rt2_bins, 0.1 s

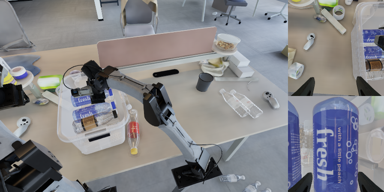R 460 173 145, 40 43 -81, 88 7 47, 77. L 305 387 339, 54 3 -84, 6 -100 1, 70. Camera -115 45 719, 65 -18 -74, -26 -97 0

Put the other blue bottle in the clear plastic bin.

0 124 112 146 139 141 120 40 128 128 128 128 128 128 61
